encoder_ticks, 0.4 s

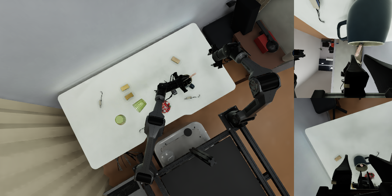R joints -16 111 -68 4 45 84, 371 -388 198, 14 1 -99, -97 22 -14, 62. L joints -40 159 -115 -93 46 -61, 343 -218 126, -6 -92 -39, 100 -3 -8, 29. Camera 225 162 1258, 13 -7 -99, -50 -87 0
1869,3315,1277,2091,2557,3001,62,1596,3854,739,993,2568,1350,29

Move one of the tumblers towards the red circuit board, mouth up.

1909,3369,1187,2181,2588,3076,62,1644,3712,929,1068,2527,1335,28
